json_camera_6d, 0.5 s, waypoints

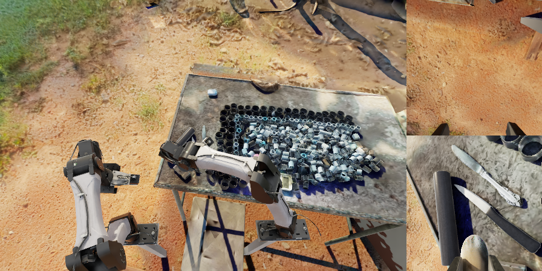R -49 76 934, 7 -12 99, 63 77 5, 24. L -334 177 822, 2 35 94, -2 94 -35, 51. Camera 955, 0 -55 -83
{"right": {"position": [-0.049, 0.076, 0.934], "rotation": [0.770, -0.625, -0.132, 0.635, 0.771, 0.053], "gripper": 0.024}, "left": {"position": [-0.334, 0.177, 0.822], "rotation": [1.000, 0.011, -0.027, -0.020, 0.936, -0.351], "gripper": 0.051}}

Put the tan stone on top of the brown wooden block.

{"right": {"position": [-0.109, 0.105, 0.938], "rotation": [0.707, -0.698, -0.111, 0.707, 0.698, 0.114], "gripper": 0.020}, "left": {"position": [-0.334, 0.177, 0.822], "rotation": [1.000, 0.011, -0.027, -0.020, 0.936, -0.351], "gripper": 0.052}}
